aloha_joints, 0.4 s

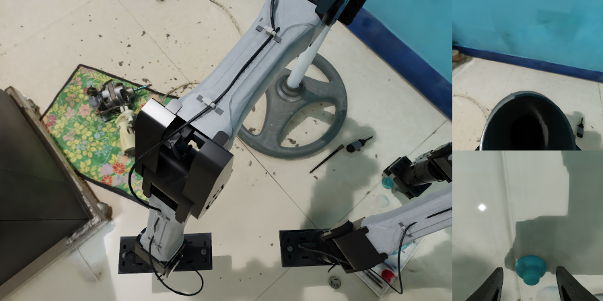R joints -60 138 63 -15 0 -5, 171 -477 20, 0 -1 -100, -81 -58 0, 58. L joints -38 118 118 -35 0 0, 462 -178 456, 64 -51 -58, -62 -79 0, 46. Camera 52 53 846, 27 -2 -96, -4 -100 1
[-0.672, 2.059, 2.054, -0.607, 0.001, 0.000, 0.50, -1.044, 2.401, 1.095, -0.259, 0.000, -0.090, 0.62]

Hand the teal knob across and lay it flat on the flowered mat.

[-0.672, 2.059, 2.054, -0.607, 0.001, 0.000, 0.43, -1.051, 2.395, 1.076, -0.267, -0.001, -0.097, 0.63]
